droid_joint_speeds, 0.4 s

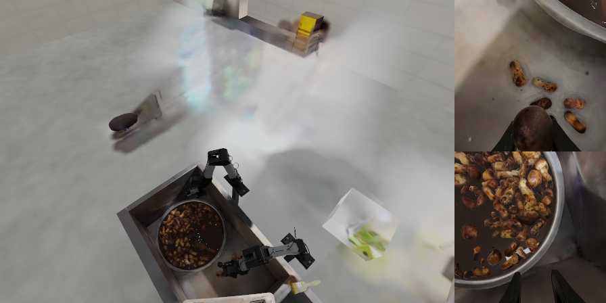R joints -31 106 30 9 -8 -17, 272 -440 -72, 40 -9 -91, -22 -98 0, 33. L joints -25 161 77 13 12 24, 379 86 -257, 21 -32 -92, -78 -62 4, 35. Camera 532 257 1447, -37 -47 -80, -78 62 0

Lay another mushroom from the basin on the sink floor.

[0.00, 0.00, 0.00, 0.00, 0.00, 0.00, 0.64, 0.25, 0.71, 0.70, -0.05, 0.08, 0.30, 0.65]
